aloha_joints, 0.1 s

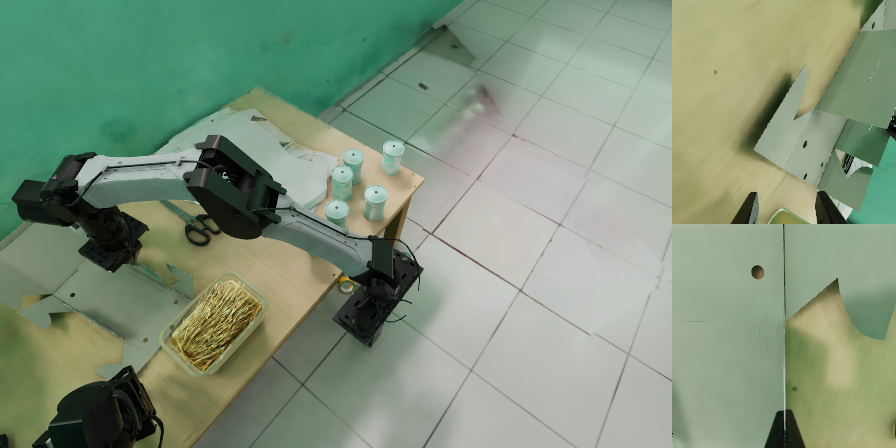R joints 35 140 130 -72 1 23, 421 -7 61, 12 7 -99, 20 -98 -4, 1. L joints -43 62 13 8 -13 -101, 229 127 45, 68 -34 -65, 58 -29 76, 37. Camera -116 4 711, 35 -43 -83, -78 -63 0
[-0.752, 1.087, 0.219, 0.132, -0.221, -1.768, 0.39, 0.605, 2.446, 2.263, -1.250, 0.018, 0.397, 0.02]

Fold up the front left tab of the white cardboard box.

[-0.710, 1.191, 0.192, 0.286, -0.207, -1.792, 0.40, 0.605, 2.446, 2.263, -1.250, 0.018, 0.397, 0.00]
